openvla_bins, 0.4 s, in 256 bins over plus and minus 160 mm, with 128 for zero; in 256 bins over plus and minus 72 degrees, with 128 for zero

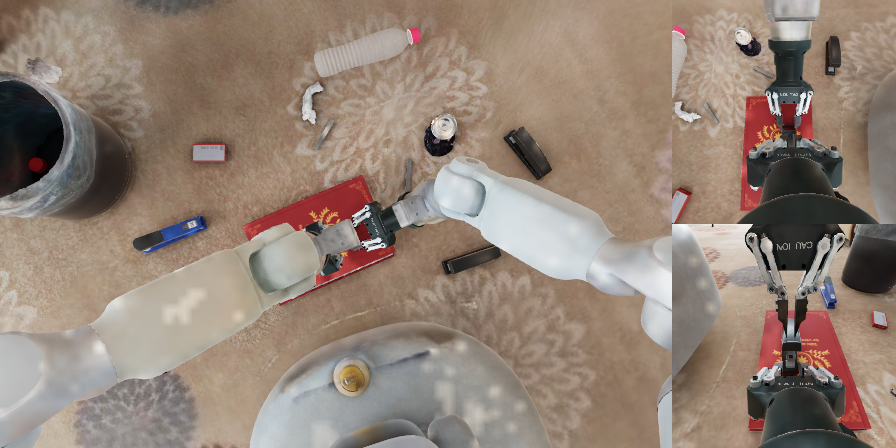R 16 35 1052, -66 33 67, -39 -92 6, 30. L 2 38 981, 26 -4 97, 40 91 -7, 11. Camera 1120, 1 -7 -100

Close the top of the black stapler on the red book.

128 128 128 128 128 128 0 134 127 141 128 127 128 26
